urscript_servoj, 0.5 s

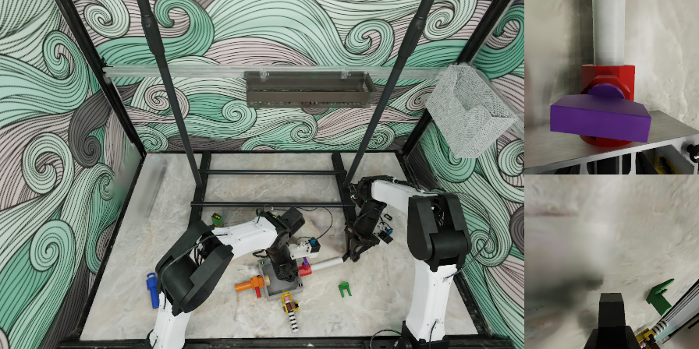R joints 7 124 84 -81 -18 83, 271 -223 40, -51 26 -82, -86 -20 47, 14. L joints -46 116 76 -45 22 26, 218 -18 29, -22 -32 -92, -93 -23 30, 40. Camera -52 74 844, 63 -1 -78, -1 -100 1
servoj([0.1214, 2.1692, 1.4649, -1.4211, -0.3146, 1.4441]) # right
rq_move(218) # right
servoj([-0.8045, 2.0282, 1.3228, -0.7858, 0.3790, 0.4519]) # left
rq_move(150) # left

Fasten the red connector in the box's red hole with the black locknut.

servoj([0.1214, 2.1691, 1.4648, -1.4208, -0.3143, 1.4450]) # right
rq_move(255) # right
servoj([-0.8124, 2.0371, 1.3358, -0.7915, 0.3816, 0.4551]) # left
rq_move(255) # left
